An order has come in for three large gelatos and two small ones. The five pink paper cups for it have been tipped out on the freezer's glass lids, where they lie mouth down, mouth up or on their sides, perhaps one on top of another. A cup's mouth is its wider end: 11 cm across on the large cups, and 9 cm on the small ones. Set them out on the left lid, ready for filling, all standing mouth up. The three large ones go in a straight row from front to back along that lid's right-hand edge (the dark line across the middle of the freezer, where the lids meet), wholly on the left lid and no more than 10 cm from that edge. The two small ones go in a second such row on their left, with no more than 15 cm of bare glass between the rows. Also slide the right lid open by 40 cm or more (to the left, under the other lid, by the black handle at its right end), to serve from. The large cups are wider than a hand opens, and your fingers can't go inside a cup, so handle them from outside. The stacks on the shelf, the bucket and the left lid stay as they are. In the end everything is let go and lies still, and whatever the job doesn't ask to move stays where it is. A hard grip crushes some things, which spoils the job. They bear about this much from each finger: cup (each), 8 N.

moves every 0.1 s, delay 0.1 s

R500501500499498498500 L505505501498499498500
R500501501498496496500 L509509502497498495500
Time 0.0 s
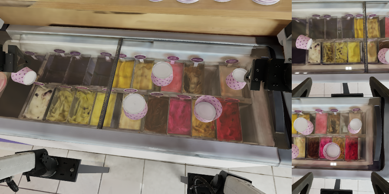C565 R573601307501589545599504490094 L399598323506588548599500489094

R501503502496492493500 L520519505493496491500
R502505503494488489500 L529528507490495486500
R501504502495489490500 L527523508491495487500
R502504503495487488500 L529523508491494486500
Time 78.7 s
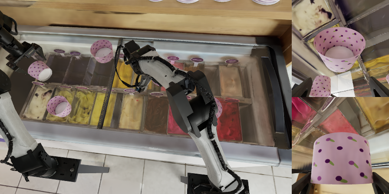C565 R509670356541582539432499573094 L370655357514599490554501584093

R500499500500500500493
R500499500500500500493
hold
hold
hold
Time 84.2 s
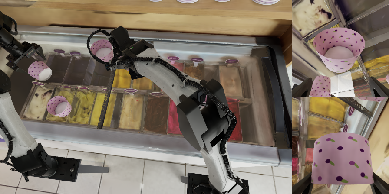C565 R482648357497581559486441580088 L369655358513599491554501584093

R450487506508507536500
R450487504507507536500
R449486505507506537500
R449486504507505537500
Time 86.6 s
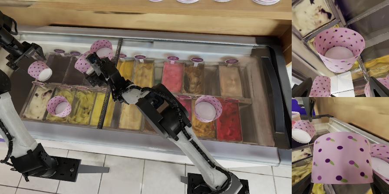C565 R429664362424520562563499578088 L369655358513599491554501584093

R510519474492496495500
R512511474491496492500
R509510478491496492500
R507512480491496492500
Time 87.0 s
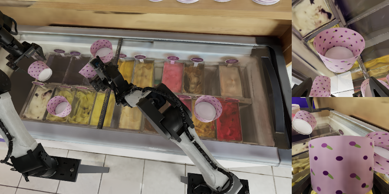C565 R433668357426530560562500578088 L369655358513599491554501584093

R507516482492496492500
R507518481492496491500
R505517482493496493500
R504516483494496494500
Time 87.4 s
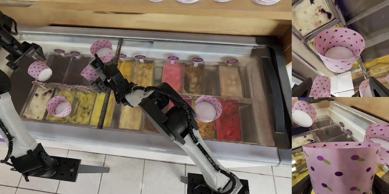C565 R435670355428539557562500578088 L369655358513599491554501584093

R503516485494497495500
R503514486495497495500
R502509487496497496500
R501505488497497497507
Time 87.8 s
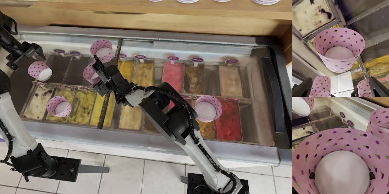C565 R438676352431549554562501579088 L369655358513599491554501584093

R500502489498497498507
R498498491499497500500
R496495493500497502500
R495493494501497502500
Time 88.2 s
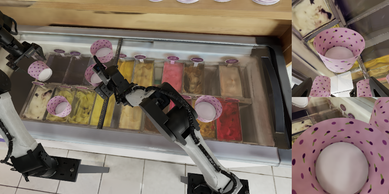C565 R439678351433553552562501579094 L369655358513599491554501584093

R495493494501497503500
R495493494501497503500
R495494494502497503500
R495494495502497503500
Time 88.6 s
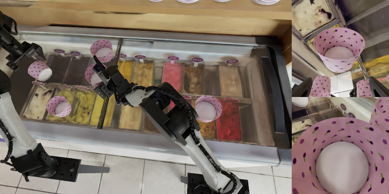C565 R439678350433553551561501579094 L369655358513599491554501584093

R495493497502498503500
R496493500502499503500
R496494501502500503500
R497494501502500502500
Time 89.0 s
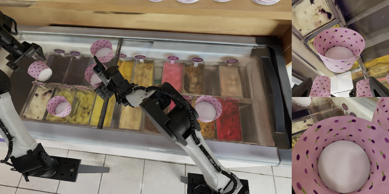C565 R439678350431553550560502580094 L369655358513599491554501584093

R497495501
R498497500
R499498500
hold
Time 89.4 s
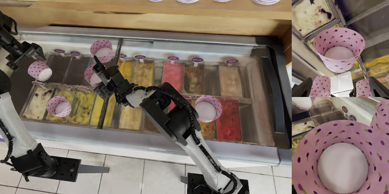C565 R439677350431551551560501580094 L369655358513599491554501584093

hold
hold
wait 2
R502499497
R506498495
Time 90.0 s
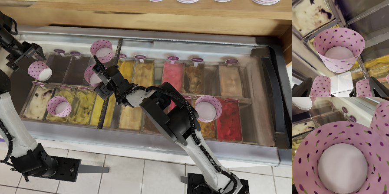C565 R439676350431551551560501580094 L369655358513599491554501584093

R514493490
R519488487
R528479484501499499500
R533472484501498499500
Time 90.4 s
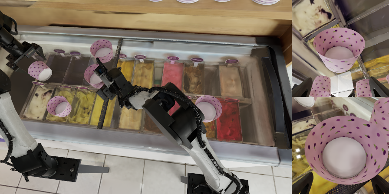C565 R444674344431553550560502580094 L369655358513599491554501584093

R538474486502496496500
R541480489502495493500
R543491491500495490500
R547504488497494486500
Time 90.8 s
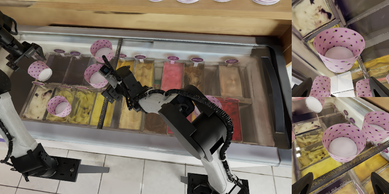C565 R454661340430551550557496582094 L369655358513599491554501584093

R549513484495492484500
R551516482494491483500
R538519485494493486500
R538518484494493487500
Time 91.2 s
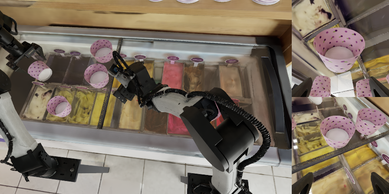C565 R466658337433557547552491585094 L369655358513599491554501584093

R540518481493492486500
R549517478492492485500
R539514484493494488500
R539514483492494489500
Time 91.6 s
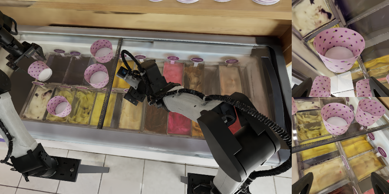C565 R478657334437564544546485588094 L369655358513599491554501584093

R540517479490493489500
R548518475489492488500
R539516479490494490500
R538515477490494492500
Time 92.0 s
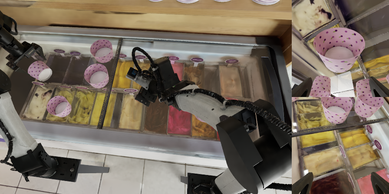C565 R488656332440569540542484590094 L369655358513599491554501584093

R540517474489494492500
R547517471487493492500
R538515478489495493500
R536514476488495494500
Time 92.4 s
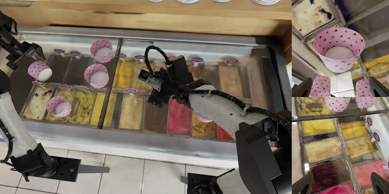C565 R501655329443573537538483591094 L369655358513599491554501584093

R537516471487495495500
R544515467486495495500
R536514473487497496500
R534513472487496498500
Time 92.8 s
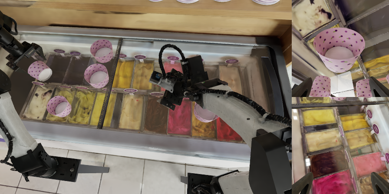C565 R511655326445576535536484592094 L369655358513599491554501584093

R535514469487497499500
R542514466486497499500
R533512471487498500500
R529511470487498501500
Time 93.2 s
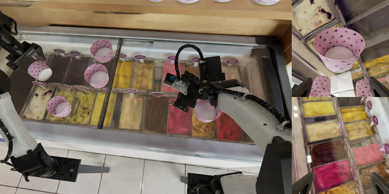C565 R524654323447578533536485592094 L369655358513599491554501584093

R531512467486499503500
R538511465486500504500
R529510469487500504500
R525510468488500505500
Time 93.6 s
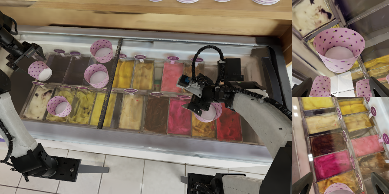C565 R537654319448579534540487591094 L369655358513599491554501584093

R526511466488501507500
R534510465487504508500
R524509469488503508500
R520510469489502509500
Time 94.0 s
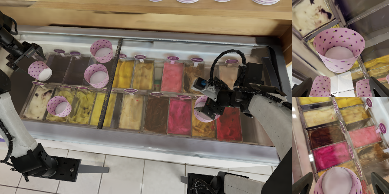C565 R549655316449578536545489588094 L369655358513599491554501584093

R521510467490503511500
R528511466490506512500
R519510470490505512500
R509512472491503512500
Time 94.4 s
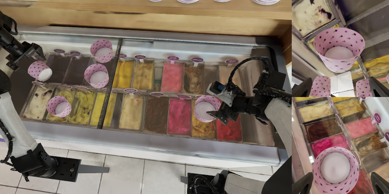C565 R561656312451577541552489584094 L369655358513599491554501584093

R505515473491502513500
R505517473491503514500
R505517475490504514500
R500516477490502514500
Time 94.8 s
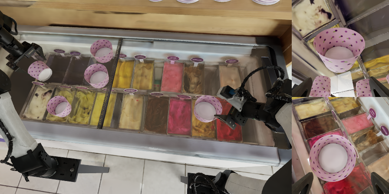C565 R567658309451575544556488582094 L369655358513599491554501584093

R496514479490502514500
R493514480490501514500
R491514480490501514500
R491515480490502514500
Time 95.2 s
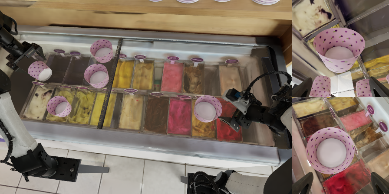C565 R570659308451574545557488581094 L369655358513599491554501584093

R491515480491502514500
R492515482491502513500
R491512484492502513500
R490510486492501512500
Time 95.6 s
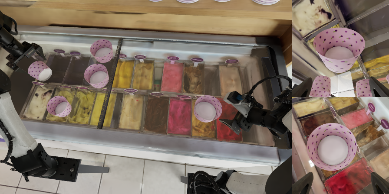C565 R571662306450574545558491581094 L369655358513599491554501584093

R489509487492501512500
R488508488492501512500
R488508488492501512500
R488508488492501512500
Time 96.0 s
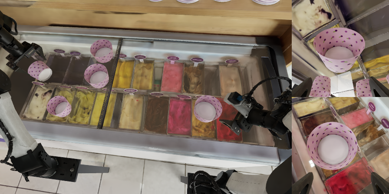C565 R571662306449573545559492581094 L369655358513599491554501584093

R490507488493501510500
R490503489494500508500
R492501490495500506500
R494500493496500504500
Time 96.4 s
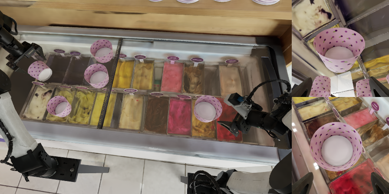C565 R569664304444571542559499580094 L369655358513599491554501584093

R496500495497500502500
R498500497
hold
hold
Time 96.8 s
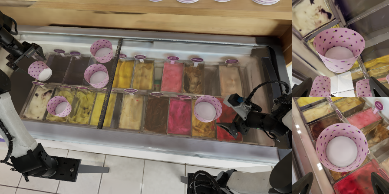C565 R568664303442571541559502580094 L369655358513599491554501584093

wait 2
L498506500
L497512501500502500500
L495520502
L494525502500503500500
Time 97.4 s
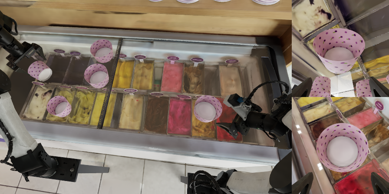C565 R568664303442571541559502580094 L369656358513599491554500584093

L494526502
L495523502
L496519502
L497517502
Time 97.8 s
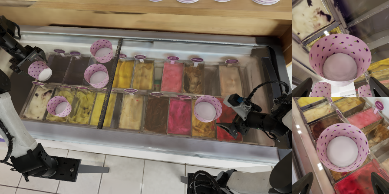C565 R568664303442571540559503580094 L368662358514599491556500583093

L497517502
L498517501
L498515500
L498515499
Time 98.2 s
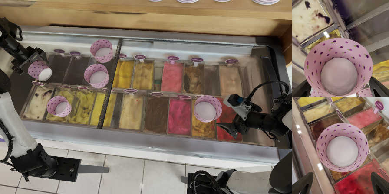C565 R568664303442571540559503580094 L368665359513599491556500583093

L498514500
L498513499
L499511499
L499509498
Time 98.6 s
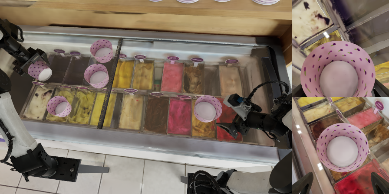C565 R568664303442571540559503580094 L367666359513599492556499583093

L499508498
L499508498
L499508498
L499507498
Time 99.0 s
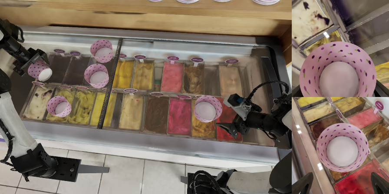C565 R568664303442571540559503580094 L367667359513599491556500583093

L499505499
L500502499
hold
hold
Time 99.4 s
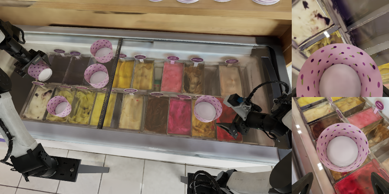C565 R568664303442571540559503580094 L367669358514599490556500583093

hold
L500498500
L500498500
L500498500
L500498500
L499498500
hold
L500498500500501501481
L500498500500501501481
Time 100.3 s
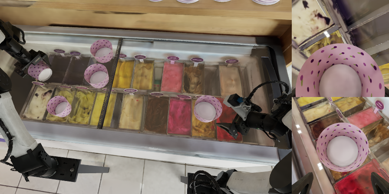C565 R568664303442571540559503580094 L367669358514599490556500583084

L500498500500501501490
L500498501
L501498501
L501498501
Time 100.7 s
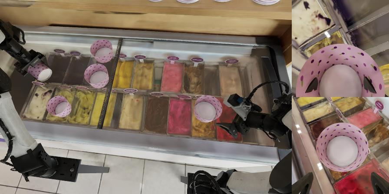C565 R568664303443571541559502580094 L367669358513599490557501582075

L501496501
L501494501
L501492501
L501489501
L500488500
L501488499
L502490498
L502491498
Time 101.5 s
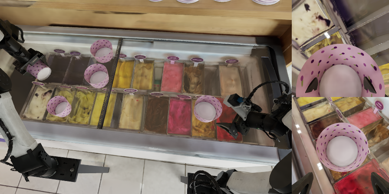C565 R568664303443571541559502580094 L366667359512599491557500582075

L502493498
L502494498
L502494498
L502494498
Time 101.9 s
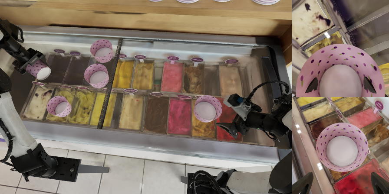C565 R568664303443571541559502580094 L366667359512599491557501582075

L501494498
L501495499
L500497500
hold
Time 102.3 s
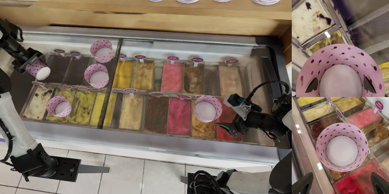C565 R568664303443571541559502580094 L367666358513599490557501582075

hold
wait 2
L502500500501502501500
L503500500502504502500
L506500499505510506500
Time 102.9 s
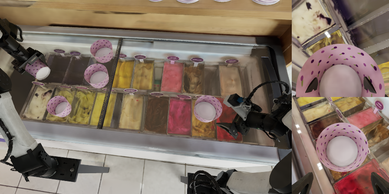C565 R568664303443571541559502580094 L367666358513599489557502582075

L509499501508515509500
L511494506514519512500
L510491514518522513500
L508493516520523513500
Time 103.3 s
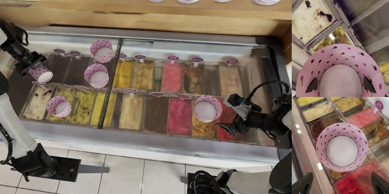C565 R568664303443571541559502580094 L372666353505599491570503572075

L506495518520523513500
L506497517521523513500
L506496518521523512500
L507494520523523511500
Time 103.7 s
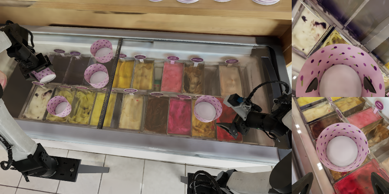C565 R568664303443571541559502580094 L375666352496600503584502555075

L507492522524523510500
L508493522524524510500
L509492523525524509500
L510492523526524508500
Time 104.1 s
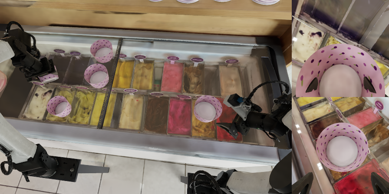C565 R568664303443571541559502580094 L379667351492598519594501535075

L511491524526524506500
L513490525527525504500
L516489526528526502500
L517488525528526501500
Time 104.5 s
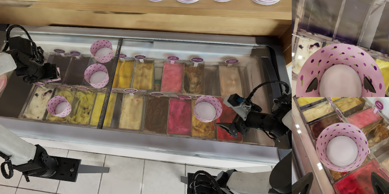C565 R568664303443571541559502580094 L381669351493593535599502514075

L517487525528526500500
L518486525529526499500
L517486523529526498500
L516486521528526496500
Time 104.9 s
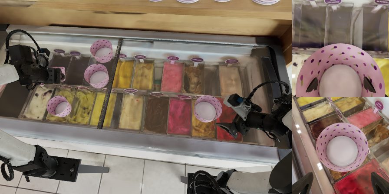C565 R568664303443571541559502580094 L385670352503587549600501494075

L517486520528526495500
L520486518527527494500
L521487516527527493500
L521490515526527492500
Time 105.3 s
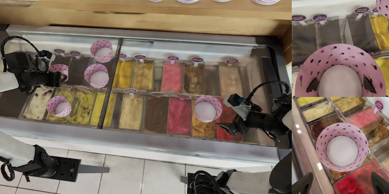C565 R568664303443571541559502580094 L389669355521576562595499469075

L521494512525527491500
L522497509524527490500
L523496507523527490500
L524495506523527489500
